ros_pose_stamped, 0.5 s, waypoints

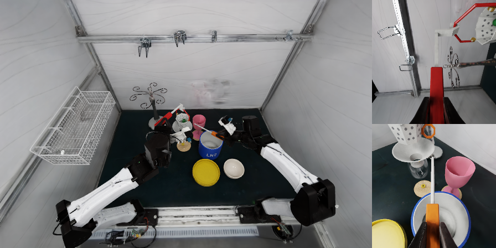R 341 -119 229, 50 70 -52, 80 -60 -3, 18. L 294 149 394, 100 0 -4, -4 6 -100, 18. Camera -131 64 888, 64 -1 -77, -2 -100 0
right_pose: {position: {x: 0.3413, y: -0.1187, z: 0.2293}, orientation: {x: -0.782, y: -0.385, z: -0.432, w: 0.232}}
right_gripper: {position: 0.0177}
left_pose: {position: {x: 0.2938, y: 0.1490, z: 0.3937}, orientation: {x: -0.495, y: 0.526, z: -0.473, w: 0.503}}
left_gripper: {position: 0.0178}

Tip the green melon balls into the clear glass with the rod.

right_pose: {position: {x: 0.3507, y: -0.1071, z: 0.2488}, orientation: {x: -0.755, y: -0.393, z: -0.465, w: 0.243}}
right_gripper: {position: 0.0000}
left_pose: {position: {x: 0.2932, y: 0.1498, z: 0.3930}, orientation: {x: -0.499, y: 0.522, z: -0.475, w: 0.503}}
left_gripper: {position: 0.0000}
